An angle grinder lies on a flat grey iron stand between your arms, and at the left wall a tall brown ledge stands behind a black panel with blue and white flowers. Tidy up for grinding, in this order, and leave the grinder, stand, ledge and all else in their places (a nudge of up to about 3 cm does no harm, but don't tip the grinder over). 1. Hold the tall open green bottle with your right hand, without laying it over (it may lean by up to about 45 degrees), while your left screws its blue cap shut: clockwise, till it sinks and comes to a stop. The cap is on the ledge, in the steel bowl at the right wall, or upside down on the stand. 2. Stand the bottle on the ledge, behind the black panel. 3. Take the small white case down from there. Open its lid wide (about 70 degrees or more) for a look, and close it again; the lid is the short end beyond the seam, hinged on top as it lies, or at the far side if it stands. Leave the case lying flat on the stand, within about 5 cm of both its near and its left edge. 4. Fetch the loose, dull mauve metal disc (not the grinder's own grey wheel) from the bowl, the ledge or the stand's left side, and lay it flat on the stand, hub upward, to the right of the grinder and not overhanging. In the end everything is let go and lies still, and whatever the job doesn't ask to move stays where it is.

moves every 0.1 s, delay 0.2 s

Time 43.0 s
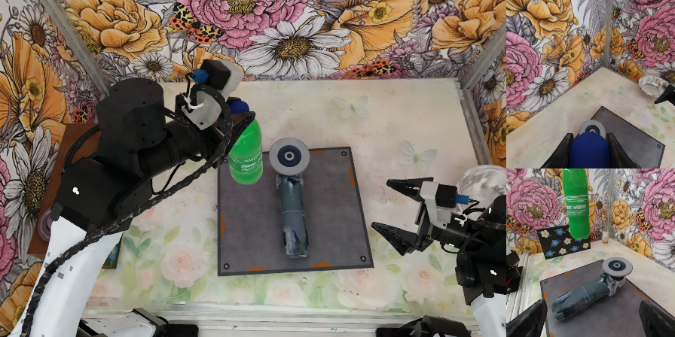C563 R553659311411505546546503589093 L491612335569532565568504427031

R513507505495511498500 L461502502496488501490
R515508506495512498500 L456501504495486501490
R512507504495510499500 L464500501496489501490
R512507504495510499500 L464495499497489500490
R513508504495510498500 L463492501498488500490
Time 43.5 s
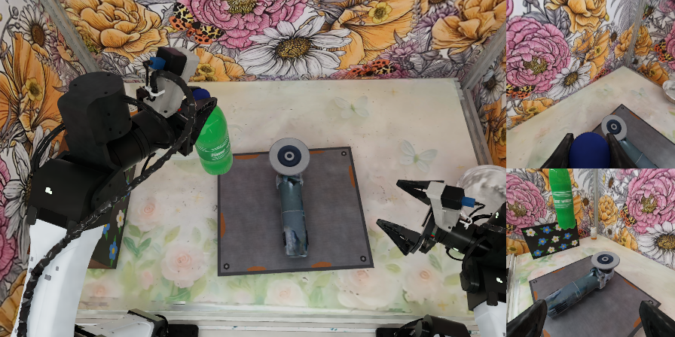C563 R557661312417508556556504583093 L476612341556534575579504439031

R515509505495512498500 L457490503498487500490
R512508504495510498500 L466493502498489500490
R512508504496510498500 L467497505497490500490
R514509504495510498500 L467501508495489500490
R516509505495512498500 L460500510495487500490
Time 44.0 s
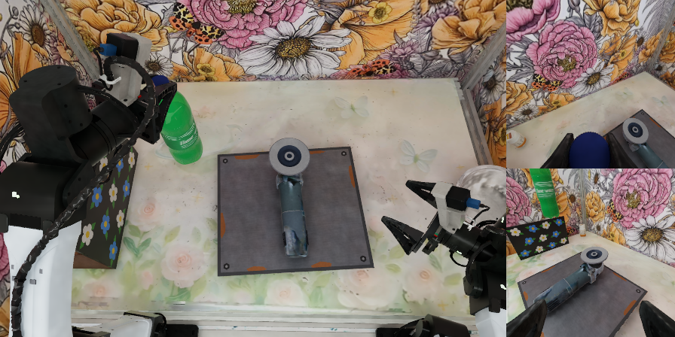C563 R561662313424511564564505576093 L461607345544532584588505453031

R513508503495510499500 L467500507495489500490
R512507503496510498500 L467500505496489500490
R514508503496511498500 L466500506496488499490
R516510504495512498500 L460499508496486499490
R513509504495510499500 L466500506496488499490
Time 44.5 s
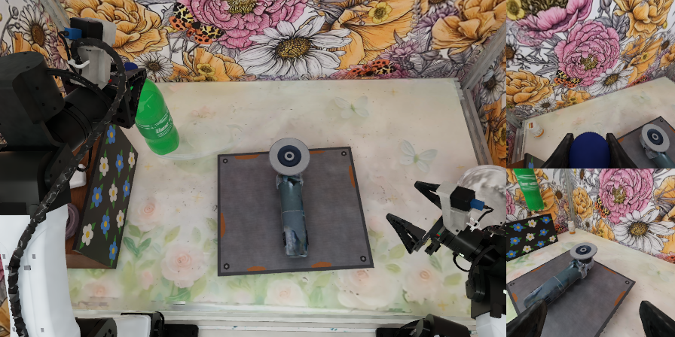C563 R565663314431514571572505569093 L448605351532532589594504465031

R513510503495510499500 L466502507495488499490
R514510503495511499500 L464503507495487499490
R516511504495512498500 L457503509495485499490
R513511503495510499500 L465505505496487499490
R514512503494510499500 L465509505496487498490
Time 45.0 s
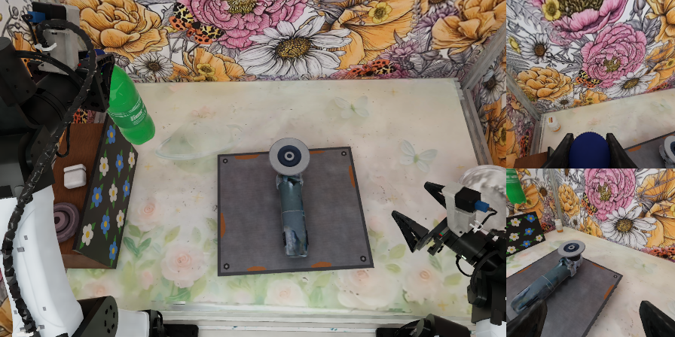C563 R569664315440517578579503561093 L433603357518532593598504479031

R515512503494511499500 L465511505496487498490
R517512503495512499500 L458512510496485498490
R514510502496510499500 L464512510497487499490
R514510502495511499500 L463510512498486499490
R515512503494511499500 L462506510500486499490
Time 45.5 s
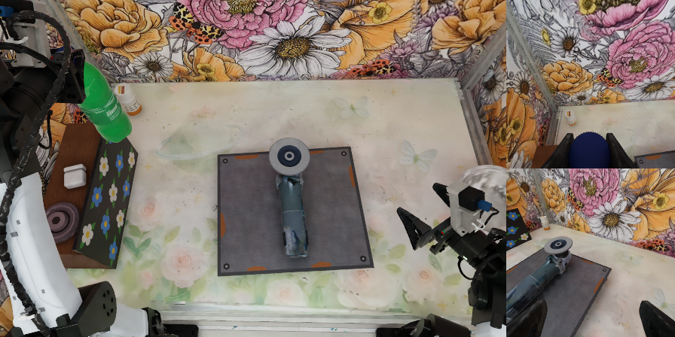C563 R573665316449520583585502552093 L419606361504535594600503495031

R516513503494513499500 L456506512501484499490
R514511502495511500500 L462507510500486499490
R515511502495511500500 L461508512500485499490
R515512502495511500500 L460509512500485499490
R517514502494513500500 L455509513500483499490
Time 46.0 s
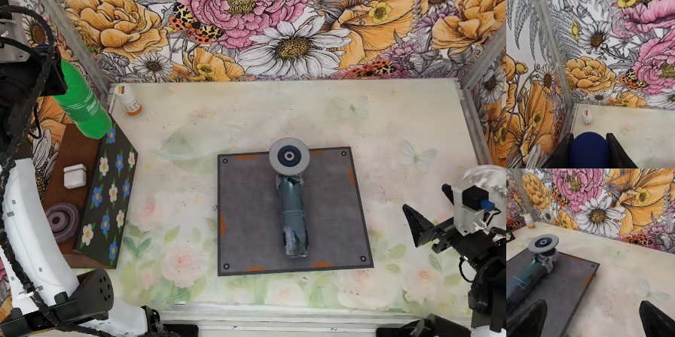C563 R577667317458523588591501542093 L406609366490535593599503510031

R514512502495511500500 L462505509500486500490
R516512502495512500500 L463507507501485500490
R517512502495513499500 L465507505502485501490
R517513502495513499500 L466507504503485501490
R516512502495512500500 L473517502502487501490
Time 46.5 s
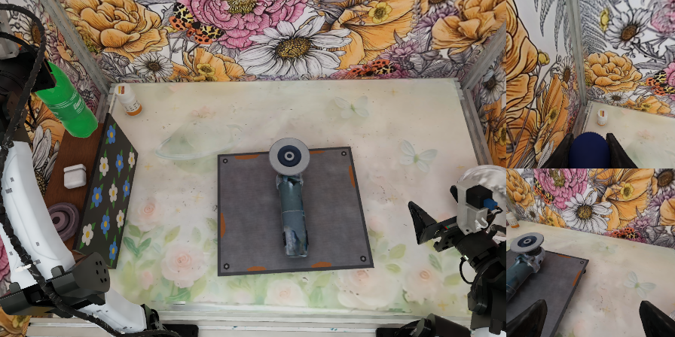C563 R582668318469526591595500532093 L392615372477538589597503524031

R513511501495510500500 L481522500501490500490
R511510501496509500500 L489520496501492500490
R509509500496507500500 L495504489504494501490
R508508500497506501500 L499485485507495503490
R507508500497506501500 L500478484508495503490
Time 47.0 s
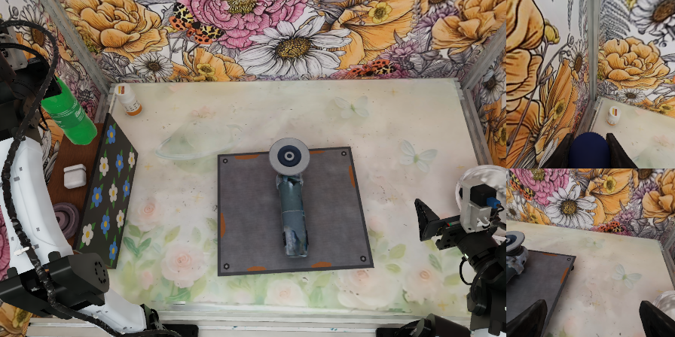C563 R586670319481530594598499521093 L384632377469543585594503533031

R506508500497505501500 L500483486506495502490
R506507500497505501500 L499489487505495502490
R505507500498505501500 L500494487503495501490
R505507500498504501500 L500494487503495501490
R504507500498504501500 L500490487503496501490
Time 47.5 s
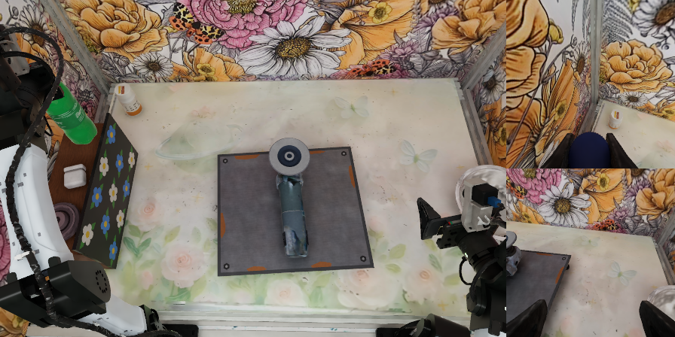C563 R588671319484531594599499517093 L384631376467539586594503534031

R504505499498503500500 L500490487503496501490
R503504499499503501500 L500490488502496501490
R502504499 L500490488502496501490
R502504499 L500490488501496500490
R502504499 L500490488501497500490
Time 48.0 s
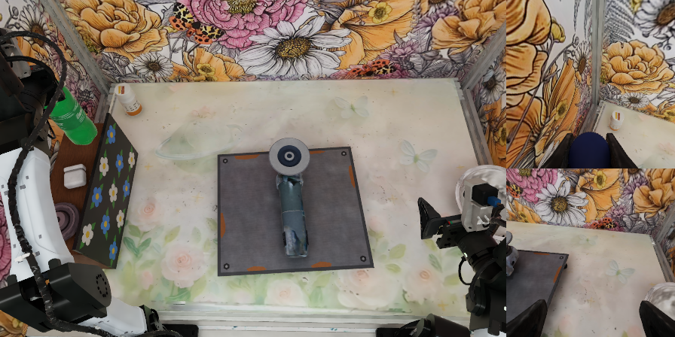C563 R589671319486531594599499515093 L384632376466537586593503535031

R501503500 L501491489
R501502500 L502492490
L501497493
L500503497
L499508501
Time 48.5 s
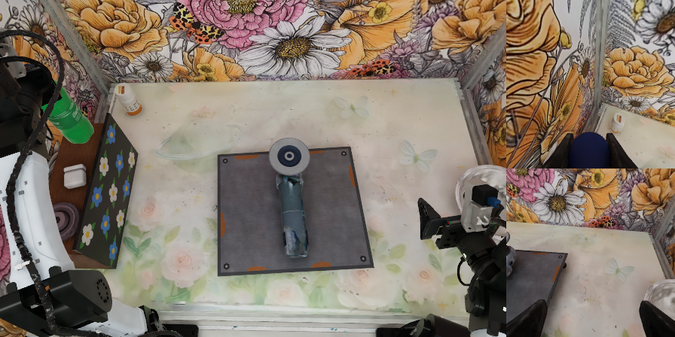C563 R589673319487532594599500513093 L384628373463534587592503538031

L500508502
L499506503
L499504503
L499504503
L499503503
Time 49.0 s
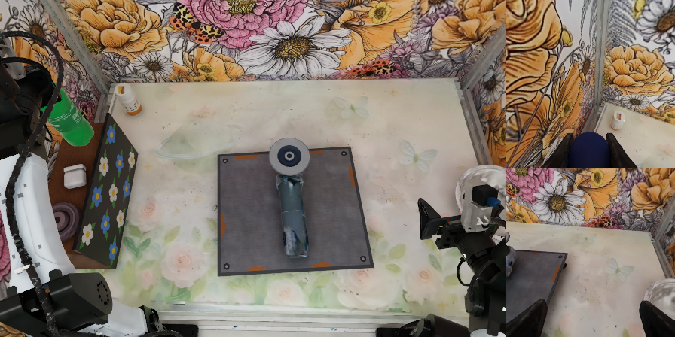C563 R589673319487532594599500513093 L384628372463536586592503538031

L499503503
L499503503
L500503503
L500503503
L499503503
L499502502
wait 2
L500498500
L500498500
L500501500
L500504500
L500506500
L500506499
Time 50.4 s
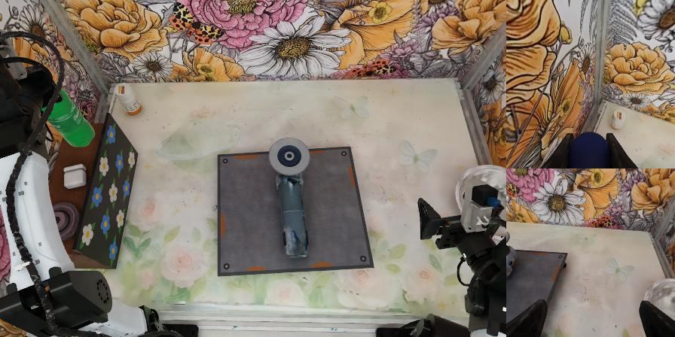C563 R589673319487532594599500513093 L384630373464537585592503538031

L500503499
L501505497
L502508496
L502511495
L502513495
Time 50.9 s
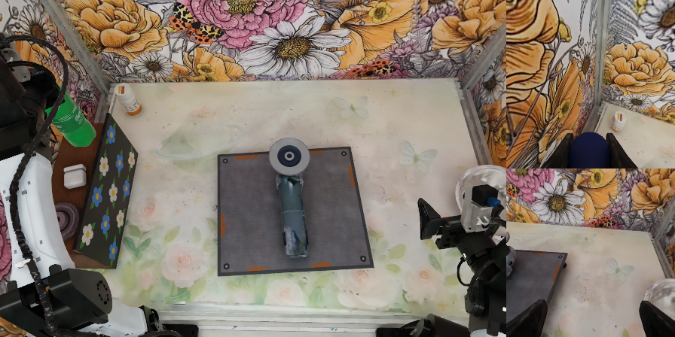C563 R589673319487532594599500513093 L383632374463535586592503538031

L502516496
L502519497497500499490
L501521497496500499490
L501524497496500498490
L500527498495500498490
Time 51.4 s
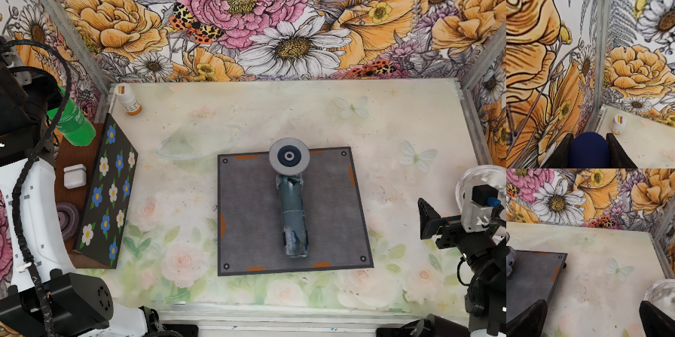C563 R589673319487532594599500513093 L383632373463531587592503538031

L501529498494500498490
L501532499493500497490
L500500500500500500490
hold
hold
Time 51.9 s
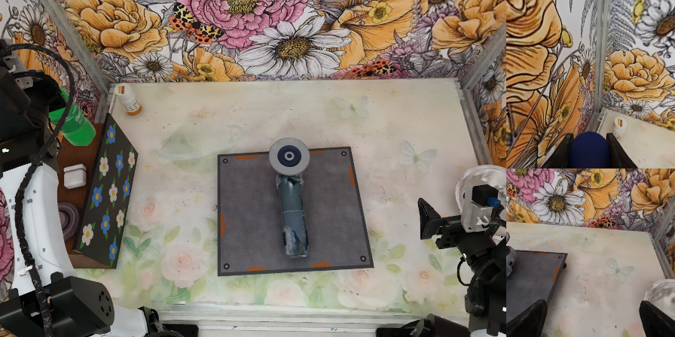C563 R589673319487532594599500513093 L384631373462528588592503538031

hold
L501501500499500500530
L501501500499500500530
L500501500499500500526
L500510499497500498500
L501517499495500498500
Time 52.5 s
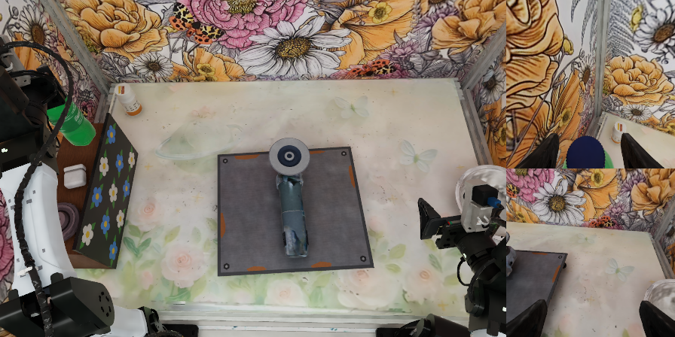C563 R589673319487532594599500513093 L383628373462524589592503539059

L501518499494500498500
L507518485493501497500
L512518471491501497500
L518515459491502497500
L516505465494502498500
L511510466490504497500
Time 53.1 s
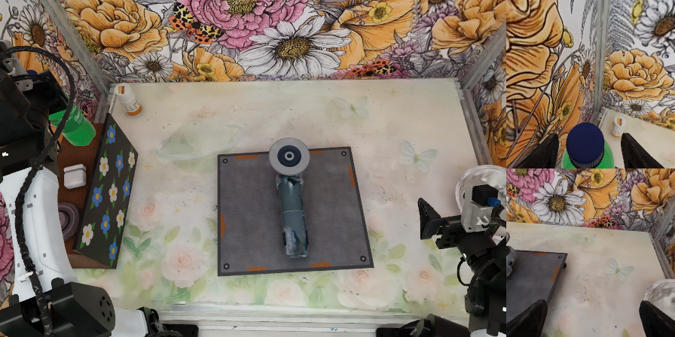C563 R589673319487532594599500513093 L385631370462529588592503538060

L505525466484506495500
L502533472482506495500
L503538474480508494500
L506541475479510494500
L506533479482509494500
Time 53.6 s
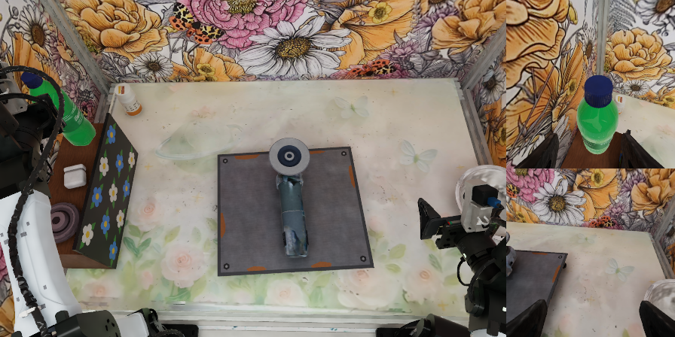C563 R589673319487532594599500513093 L386635358466540585593504536060

L506535480481509494500
L506539482480510493500
L504537485482509494500
L502544483480509493500
L503545481479510492500
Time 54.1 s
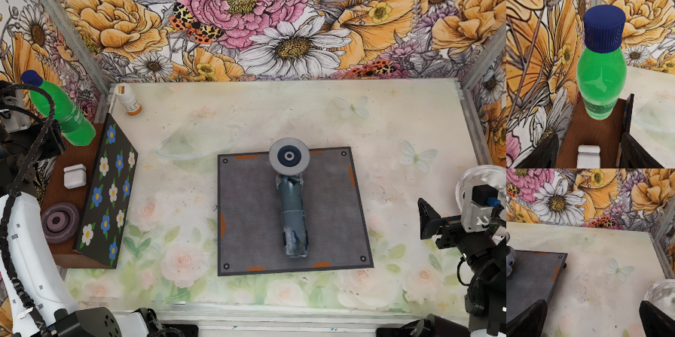C563 R589673319487532594599500513093 L386646350475559577596506527060

L504537484482509493500
L504539481480509492500
L505539480480510492500
L504535480482508492500
L505534485485507493500
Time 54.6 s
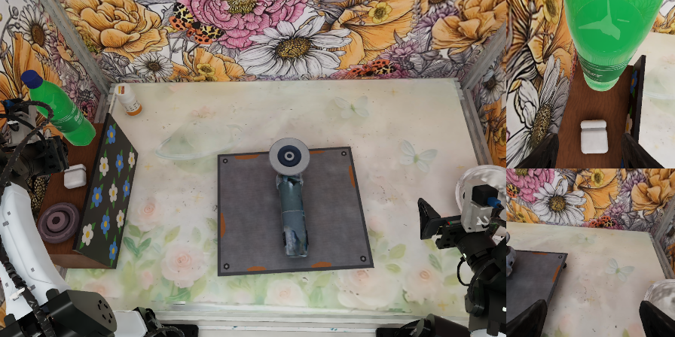C563 R589673319487532594599500513093 L385660344484576563598506518060

L507530491489506494500
L507527496492505495500
L507528497493504495500
L507529497493503494500
L505527498493502495500
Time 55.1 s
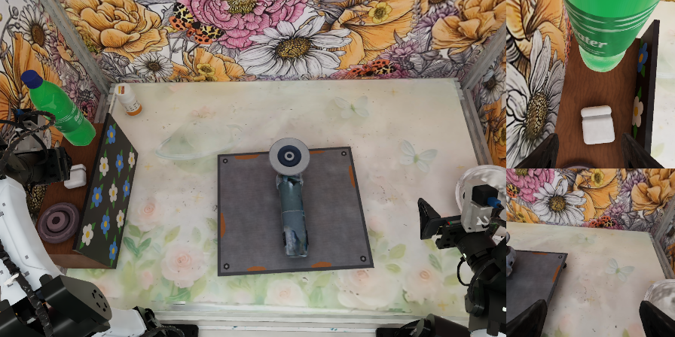C563 R589673319487532594599500513093 L384668341489583554599505512060

L504524499494502495500
L504523499495502496500
L504524498494502496500
L504523498494502496500
L504519498495502496500
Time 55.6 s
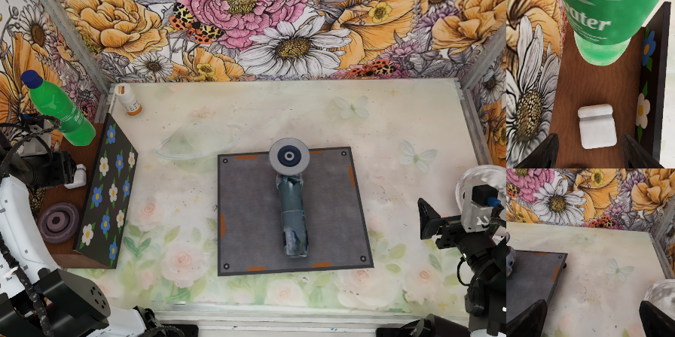C563 R589673319487532594599500513093 L384673341491585551599504511060

L505517498495502496500
L505516497496502497500
L505516497496501496500
L505515497496501496500
L505512498496501497500
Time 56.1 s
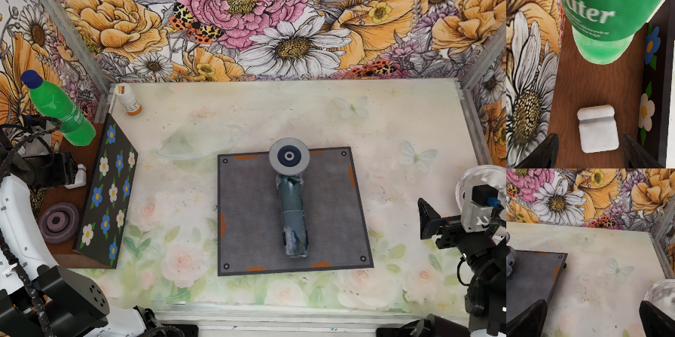C563 R589673319487532594599500513093 L384675341492586550599503510060

L505508498497501497500
L504505497
L503503497
L502502497
L502501498
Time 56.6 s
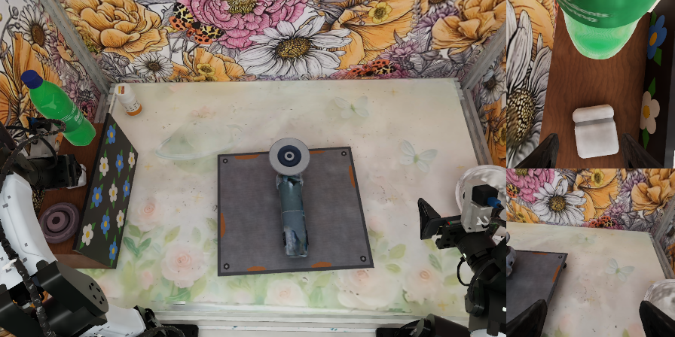C563 R589673319487532594599500513093 L385678341494588548600502509060

hold
hold
hold
hold
hold
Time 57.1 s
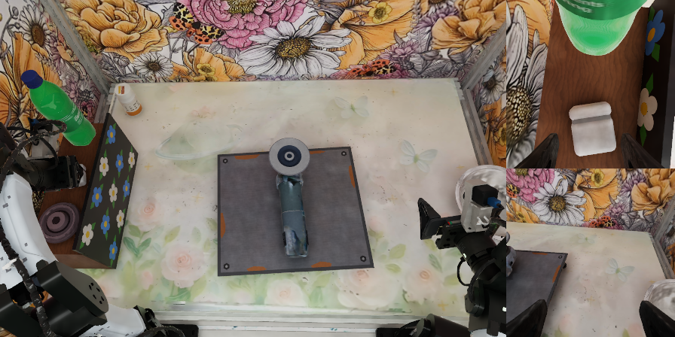C563 R589673319487532594599500513093 L386678340496588547600500509060

L500507500
L501514499501501501500
L500517499
L498511502503501502500
L496499506505501504500
L497498505505500504500
L498498503504500503500
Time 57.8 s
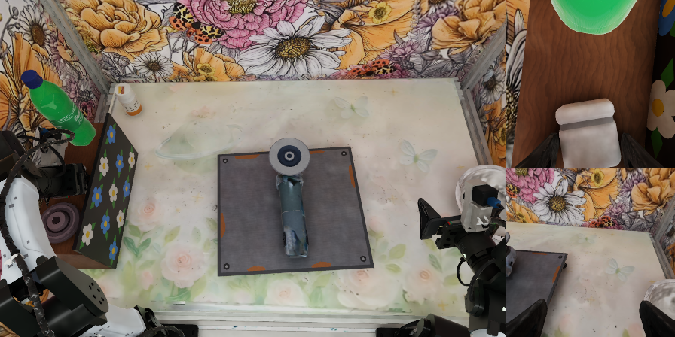C563 R589673319487532594599500513093 L387686339498590544600498508060

L498499501503500502500
L498499501
hold
hold
hold
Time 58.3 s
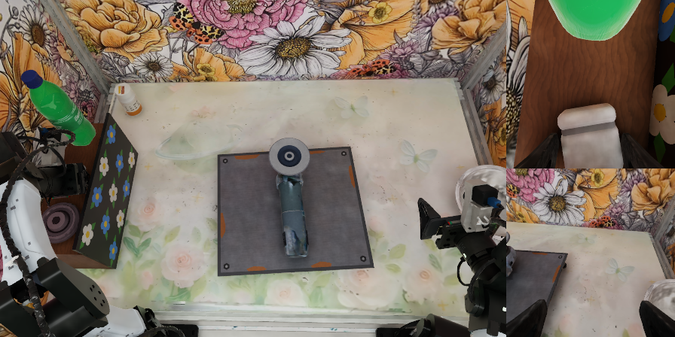C563 R589673319487532594599500513093 L386686340497589546600500507060

L500499500501500501460
L500498500501500501460
L501499499500500500460
L501499499500500500460
L501499499500500500460
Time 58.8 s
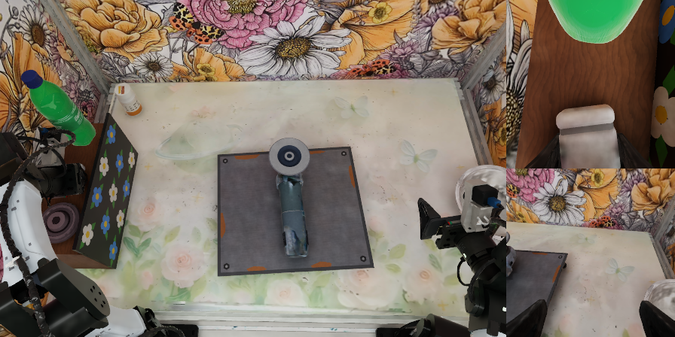C563 R589673319487532594599500513093 L386686340496588548600501507048

L501476496
L501453494
L510442489
L517442487
L532469480
